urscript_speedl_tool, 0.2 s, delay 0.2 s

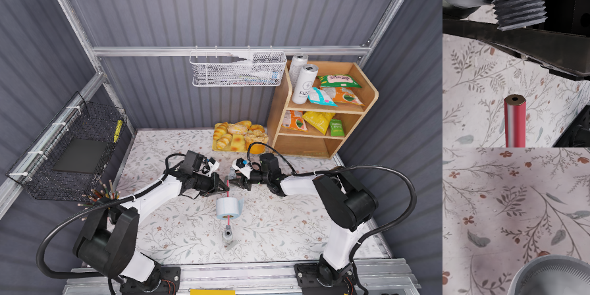R 41 712 420, -90 37 23, 26 3 97, 41. L 13 665 336, 82 58 5, 58 -81 -6, 7. Camera 791, -1 77 64, 100 1 0

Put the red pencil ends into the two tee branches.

speedl(in_tool([-0.001, -0.002, -0.003, 0.00, -0.03, 0.00]), a=5) # right
rq_move(255) # right
speedl(in_tool([0.000, 0.000, 0.000, 0.00, 0.00, 0.00]), a=5) # left
rq_move(255) # left
